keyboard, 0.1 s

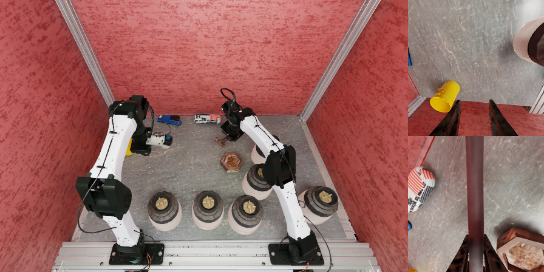R 140 786 631, -4 93 36, 69 29 -67, 20. L -222 652 447, 1 99 11, 0 11 -99, 40. Camera 882, 1 78 62, 100 -1 0

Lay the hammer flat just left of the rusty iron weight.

R> a5 r4 s4 i1 q4 l1 x20
